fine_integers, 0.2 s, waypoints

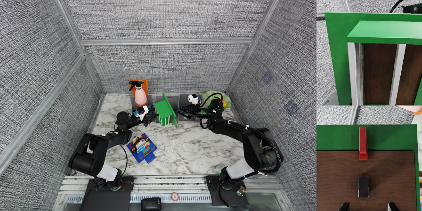R 315 -66 268, 14 99 0, 27 -4 -96, 37. L 310 77 269, 36 -92 14, -89 -39 -25, 33. Camera -156 56 856, 66 1 -75, -1 -100 -2
31492,-6622,26816,-15808,-1109,-3312,3670,30990,7664,26899,12733,-11334,17521,3323

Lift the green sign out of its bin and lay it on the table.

31492,-6622,26816,-15808,-1109,-3312,3596,31203,7488,26141,12710,-11190,17486,0
